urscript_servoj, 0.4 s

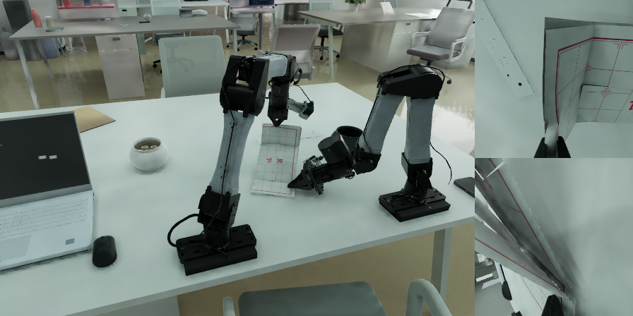R joints 63 104 19 50 4 93, 179 13 14, 44 70 -55, -30 -47 -83, 0. L joints -44 118 108 -61 -7 74, 359 -3 155, 33 -14 -93, -83 42 -35, 9. Camera -555 434 631, 81 -26 -53, -30 -95 1
servoj([1.0937, 1.8069, 0.3396, 0.8787, 0.0741, 1.6211]) # right
rq_move(255) # right
servoj([-0.7598, 2.0576, 1.8926, -1.0673, -0.1225, 1.2936]) # left
rq_move(232) # left

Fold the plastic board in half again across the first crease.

servoj([1.0935, 1.7955, 0.3483, 0.8282, 0.0643, 1.6199]) # right
servoj([-0.7174, 2.3237, 2.1722, -1.1263, -0.0803, 1.3390]) # left
rq_move(255) # left
